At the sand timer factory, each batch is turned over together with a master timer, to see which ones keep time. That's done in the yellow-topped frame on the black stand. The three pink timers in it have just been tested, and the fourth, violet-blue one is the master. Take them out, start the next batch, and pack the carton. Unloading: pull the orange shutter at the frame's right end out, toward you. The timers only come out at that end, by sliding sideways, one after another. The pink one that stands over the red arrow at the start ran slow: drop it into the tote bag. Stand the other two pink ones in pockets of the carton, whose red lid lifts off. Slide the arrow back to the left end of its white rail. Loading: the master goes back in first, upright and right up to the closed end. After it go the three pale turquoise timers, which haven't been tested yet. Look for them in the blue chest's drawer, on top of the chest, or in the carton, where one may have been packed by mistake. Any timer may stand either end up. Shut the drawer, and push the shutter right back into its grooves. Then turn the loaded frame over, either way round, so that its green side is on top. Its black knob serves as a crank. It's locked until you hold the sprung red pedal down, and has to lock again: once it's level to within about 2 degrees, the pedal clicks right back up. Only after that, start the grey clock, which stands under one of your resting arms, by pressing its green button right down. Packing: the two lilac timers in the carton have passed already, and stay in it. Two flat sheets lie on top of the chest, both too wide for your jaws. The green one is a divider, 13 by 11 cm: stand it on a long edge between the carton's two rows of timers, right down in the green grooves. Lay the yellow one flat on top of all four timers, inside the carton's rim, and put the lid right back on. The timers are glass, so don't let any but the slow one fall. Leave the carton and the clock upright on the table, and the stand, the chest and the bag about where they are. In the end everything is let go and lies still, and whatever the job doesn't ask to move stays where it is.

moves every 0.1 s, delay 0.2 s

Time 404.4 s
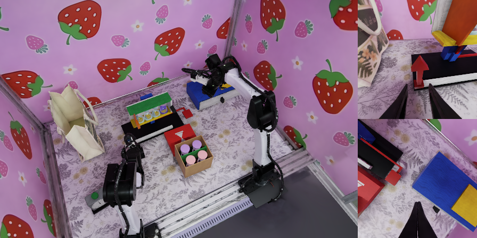C556 R533733449468591526544490589000 L439758388471534589595500531039

R519495525510485491500
R521496527510485490500
R522496531511483490500
R518496529510485491500
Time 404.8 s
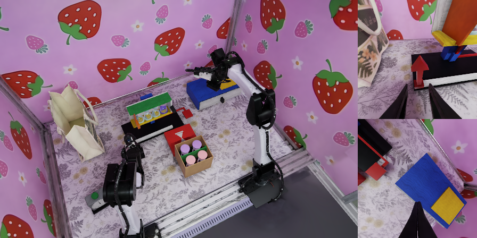C556 R539731458471590532531477592000 L439758388471534589595500531039

R520499530511485490500
R521500533512484490500
R516498530511485492500
R517499535513485491500
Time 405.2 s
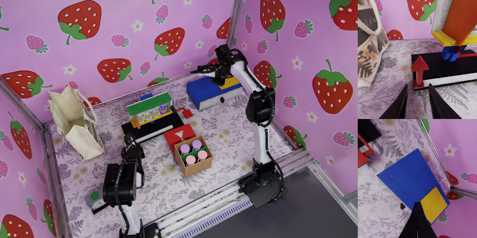C556 R544731467473589538517466592000 L439758388471534589595500531039

R518500537514484491500
R514500533513486492500
R515503536514485491500
R516505539514484491500
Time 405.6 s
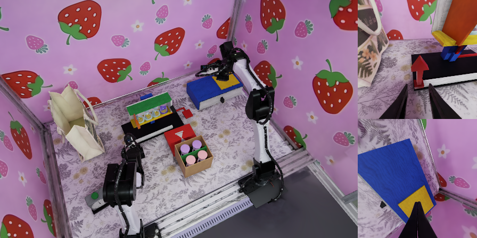C556 R550731477474586544501455589000 L439758388471534589595500531039

R512503535513485492500
R513507537513485492500
R512509537514484492500
R509507533513486494500
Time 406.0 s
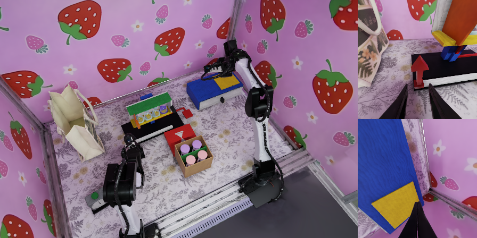C556 R555734487476583551486445582000 L439758388471534589595500531039

R509513530511488495500
R507514527509490496500
R505513525508492497500
R504511521506494498500
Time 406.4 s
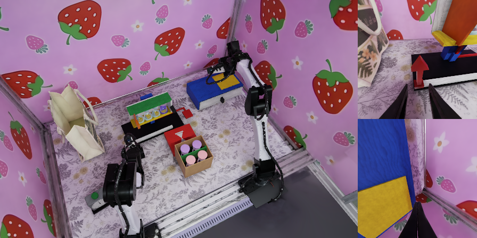C556 R559739496475579556473439575000 L439758388471534589595500531039

R502510514504496499500
R500508510503497500500
R499507507
R499510506500498501500
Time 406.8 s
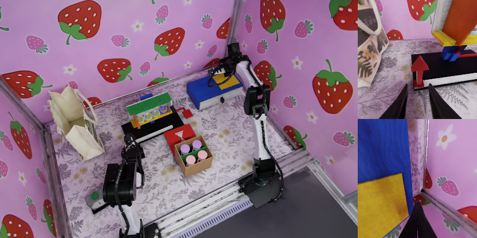C556 R560744501475577558468437571000 L439758388471534589595500531039

R499515504
R499518503
R500514503
R499511503
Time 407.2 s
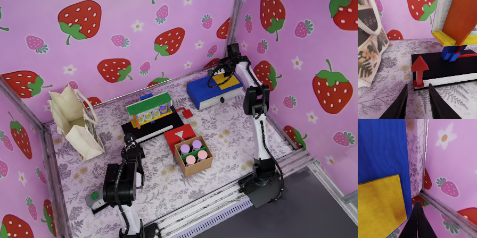C556 R560746503475577559468436570000 L439758388471534589595500531039

R500510502
R500511501
R500509500
R500509500
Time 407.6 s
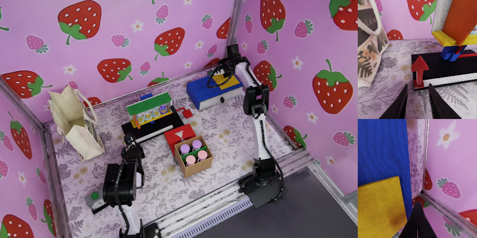C556 R560747503474576559468435569000 L439758388471534589595500531039

R500509500
R500509500
R501508500
R501505500
hold
R500497500
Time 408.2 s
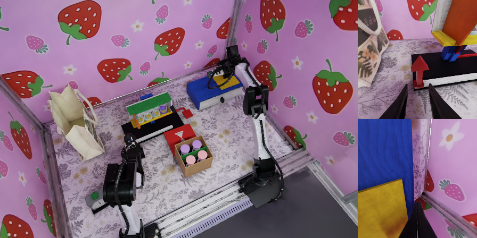C556 R559750503473577558468436570000 L439758388471534589595500531039

R500496500
R500496500
R500496500
R500496500
R500497500
R500497500
R500497500
R500497500
R502500499500501500500
R504503497499502500500
R508505487495502498500
R512505477492502496500
R516505470489502495500
